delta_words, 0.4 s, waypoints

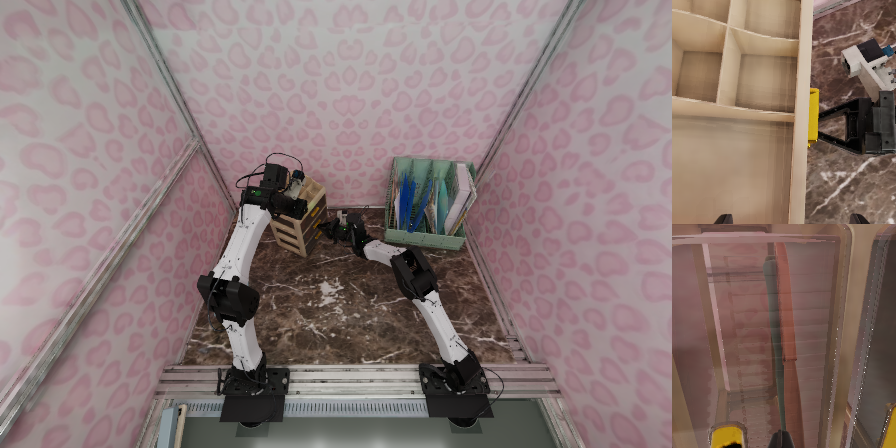R -86 786 632, -87 17 46, 15 98 -9, 0. L -145 604 570, 25 78 58, 91 2 -42, 55. Camera 898, -2 77 63, 100 2 0

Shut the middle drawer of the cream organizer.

R left 8 down 4 near 2 tipnear 1 ccw 1 tipright 1 L right 8 down 1 away 9 tipaway 1 cw 3 tipright 1 open 1
